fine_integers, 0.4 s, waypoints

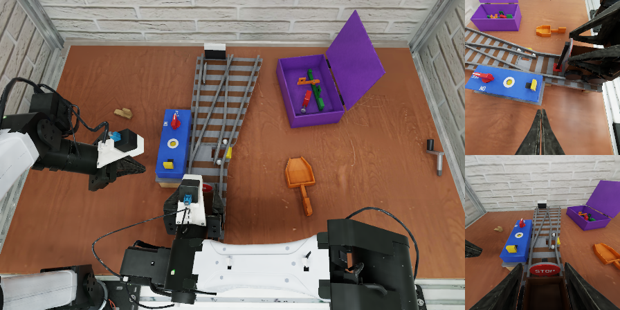R 201 75 139, 96 -4 -28, -5 -100 -1, 63. L 247 206 133, 11 -72 -68, -99 -15 0, 0. Camera -6 6 716, 44 0 -90, 1 -100 0
20073,7477,13927,24964,-679,18737,6315,24748,20625,13262,18860,-16147,8253,0

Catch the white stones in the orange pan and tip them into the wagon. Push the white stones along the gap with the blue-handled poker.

19410,3732,18049,25747,-455,17976,5544,26486,24883,14923,21539,-15598,6975,1303
